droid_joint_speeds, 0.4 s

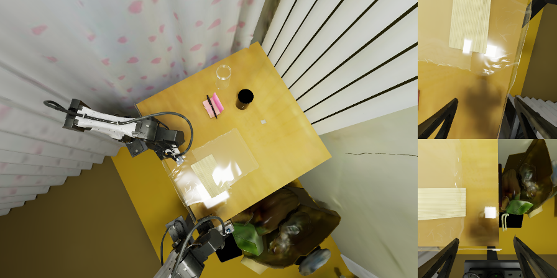R joints 13 48 46 -61 6 12, 202 -280 151, 47 0 -88, -1 -100 -1, 87. L joints -40 79 62 -59 13 39, 195 103 135, 6 -33 -94, -99 -17 0, 91. Camera 295 -54 1004, 8 14 -99, 87 -49 0

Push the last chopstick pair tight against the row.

[0.00, 0.00, 0.00, 0.00, 0.00, 0.00, 0.03, 0.01, 0.00, 0.00, 0.00, 0.00, 0.00, 0.00]
